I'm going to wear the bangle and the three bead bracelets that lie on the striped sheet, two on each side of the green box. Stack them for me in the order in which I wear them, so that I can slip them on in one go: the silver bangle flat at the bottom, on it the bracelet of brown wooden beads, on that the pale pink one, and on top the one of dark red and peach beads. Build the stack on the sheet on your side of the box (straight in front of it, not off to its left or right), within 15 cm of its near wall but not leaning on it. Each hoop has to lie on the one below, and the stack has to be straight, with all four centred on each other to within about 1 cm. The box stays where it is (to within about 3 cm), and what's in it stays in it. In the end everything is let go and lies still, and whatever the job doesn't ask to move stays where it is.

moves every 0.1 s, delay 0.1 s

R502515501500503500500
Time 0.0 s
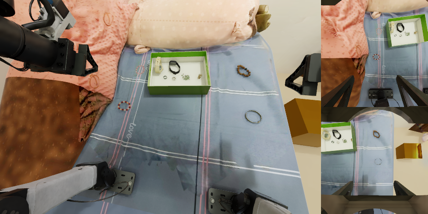C565 R572569289507590543599499485092 L437569311508590543598500482092

R505530502500506500500
R506536501500508500500
R506534499502509500500
R507532499504510498500
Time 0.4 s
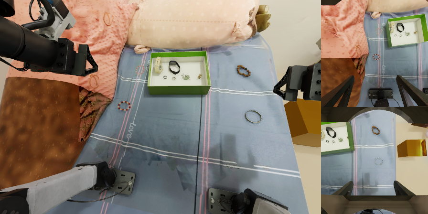C565 R573581291507591541598501480092 L437569311508590543598500482092

R507532498504511498500
R508533498503511498495
R508534499504511498495
R508533499504511498500
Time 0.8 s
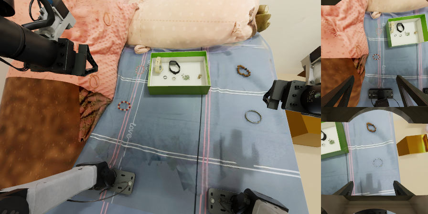C565 R575594292512590543596501471090 L437569311508590543598500482092

R508534498503511498500
R509533500504511498500
R508533500504511498500
R508533500504511498500
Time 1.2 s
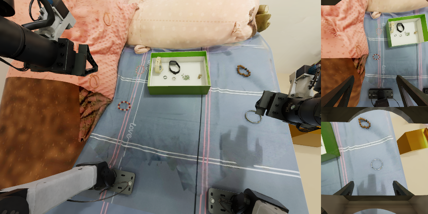C565 R577609292516588544592502462089 L437569311508590543598500482092

R508533501504511498500
R508531501503510498500
R506522500501508499500
R506520501497506500500
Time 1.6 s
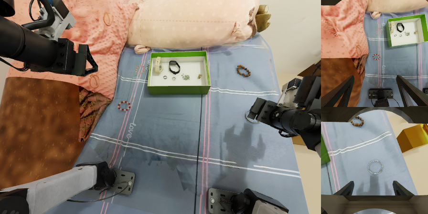C565 R579620293521586546588503453089 L437569311508590543598500482092

R506517504496505500500
R506517504496505500500
R506513504496504500500
R505509504497504500500
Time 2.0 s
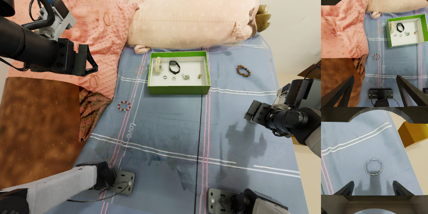C565 R580627293521589540586502449089 L437569311508590543598500482092

R505506504499503499500
R506502507500503499500
R506501508500503498500
R506503508499503499500
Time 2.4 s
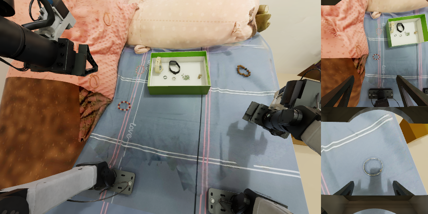C565 R580632292520592535585502447089 L437569311508590543598500482092

R507500510500503498500
R507496511502502498500
R507491512503502497500
R507489512504501496500
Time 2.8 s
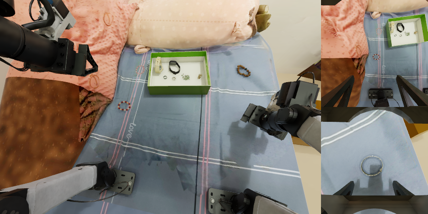C565 R580635292519593532584501445089 L437569311508590543598500482092

R507489512504501496500
R507489512504501496500
R506489511503501497500
R506489511503500497500
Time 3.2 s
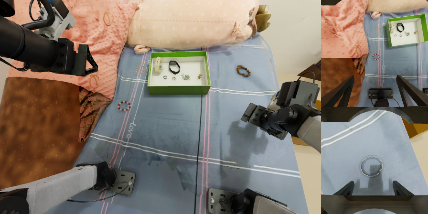C565 R580635292520593532583501445089 L437569311508590543598500482092

R506489511503500497500
R506489511503500497500
R506489511503500497500
R506489511503500497500
R506489511503500497500
R506489511503500497500
R506489511503500497500
R505491509503500497500
R503495506
R502498503
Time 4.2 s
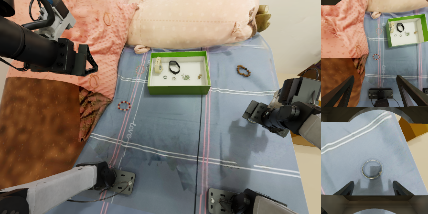C565 R581633294521592534583501444089 L437569311508590543598500482092

R501498503
R501498503
R501498503
R501498503
R501498503
R501498502
R501498502
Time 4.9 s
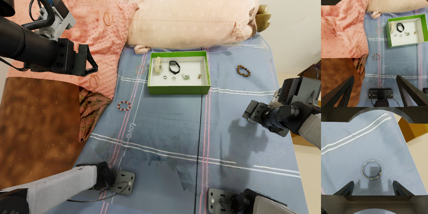C565 R581633294522591534583501444089 L437569311508590543598500482092

R501498501
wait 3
R502510506499500500500
R504520511
R503527510497500501500
R501526506496500502500
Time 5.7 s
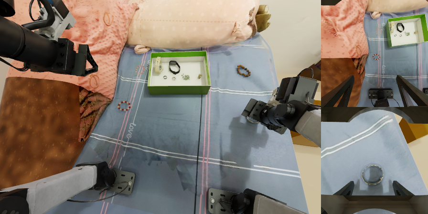C565 R583637298522591534583500444089 L437569311508590543598500482092

R501519504
R501514504
R500507503500500500495
R499504500500500500495
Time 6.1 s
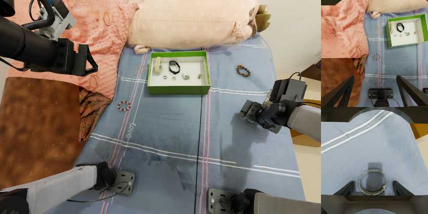C565 R583642299522592532583500445088 L437569311508590543598500482092

R499502499499500500492
R499502498499500501492
R499502498499500501492
R499502498499500501492
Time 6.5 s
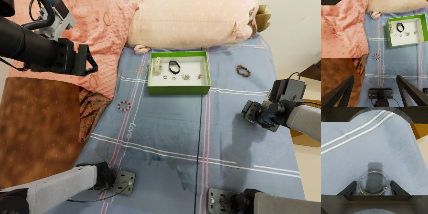C565 R583642300522592533583500445076 L437569311508590543598500482092

R499502498499500501492
R499502498499500501492
R499502498499500501492
R499502498499500501492
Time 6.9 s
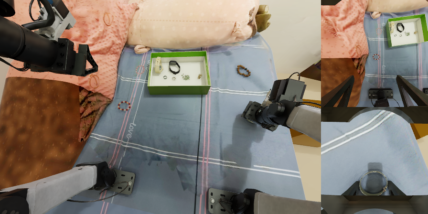C565 R583642299522592533583500445063 L437569311508590543598500482092

R499501499499500501492
R499501499500500500492
R499501499500500500495
R499501499500500500495
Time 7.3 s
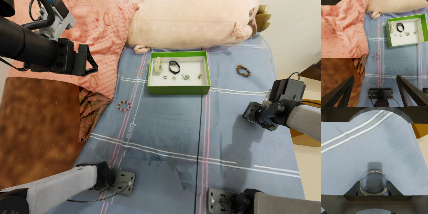C565 R583643299522592532583500445060 L437569311508590543598500482092

R499476499500498500506
R498452499500496500500
R486447505504490499500
R475451514509484498500
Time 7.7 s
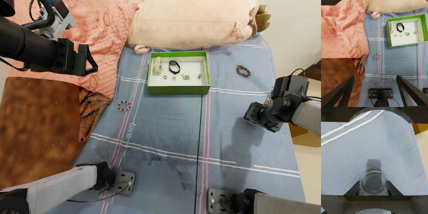C565 R582637296519595526584498446060 L437569311508590543598500482092

R470471509506483499500
R464485504503482500500
R460488503503481500500
R463489501503483501500
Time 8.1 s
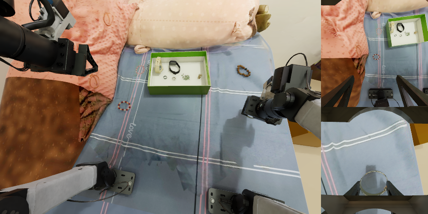C565 R571628300516593534593498463060 L437569311508590543598500482092

R461492499502483501500
R458496497501482501500
R461498496501483501500
R461500494500483501500
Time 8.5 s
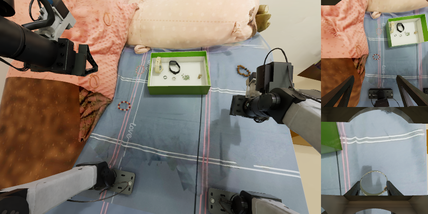C565 R559625302509592538598499480060 L437569311508590543598500482092

R459502493500482501500
R462503492499484501500
R461504492499483501500
R459505492499482501500
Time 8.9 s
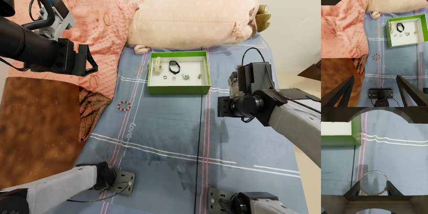C565 R547625302503592539600498497060 L437569311508590543598500482092

R463505493499484501500
R463507494499483502500
R460509496499482501500
R463509497499484501500
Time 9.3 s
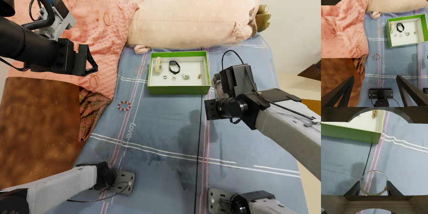C565 R537626302497592539599498512060 L437569311508590543598500482092

R462509499499483501500
R460508502500482502500
R463506504501483502500
R461506505501482502500
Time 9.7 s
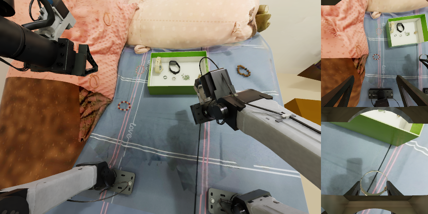C565 R525630301491593535596498529060 L437569311508590543598500482092

R460507507502482502500
R463508506501483502500
R469511505501485502500
R474511507501488502500
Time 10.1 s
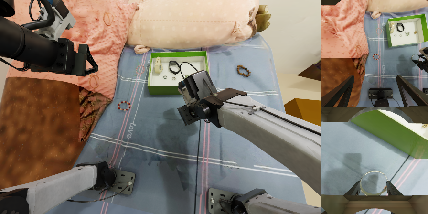C565 R514633303485593533589498545060 L437569311508590543598500482092

R477510506501489502500
R480508505501490502500
R485504503501493503500
R488504503501493503500
